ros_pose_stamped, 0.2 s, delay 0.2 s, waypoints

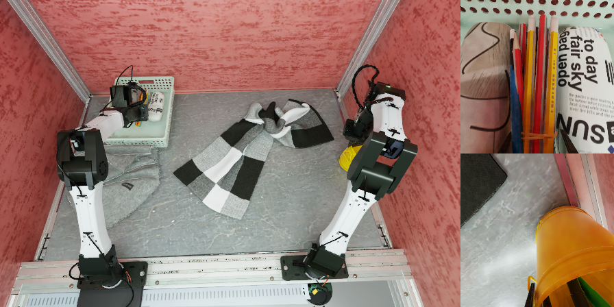R 384 -491 107, -1 -1 -100, -40 -92 1, 6. L 614 301 45, 68 -1 -73, -1 -100 0, 36. Camera -83 -43 868, 51 -2 -86, -4 -100 0
right_pose: {position: {x: 0.3842, y: -0.4912, z: 0.1066}, orientation: {x: 0.979, y: -0.204, z: -0.003, w: 0.007}}
right_gripper: {position: 0.0058}
left_pose: {position: {x: 0.6143, y: 0.3013, z: 0.0446}, orientation: {x: 0.930, y: -0.006, z: 0.368, w: 0.005}}
left_gripper: {position: 0.0360}

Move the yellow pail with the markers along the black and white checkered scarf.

right_pose: {position: {x: 0.3863, y: -0.4873, z: 0.1016}, orientation: {x: 0.980, y: -0.199, z: -0.004, w: -0.006}}
right_gripper: {position: 0.0004}
left_pose: {position: {x: 0.6146, y: 0.3008, z: 0.0452}, orientation: {x: 0.928, y: -0.007, z: 0.373, w: 0.004}}
left_gripper: {position: 0.0322}
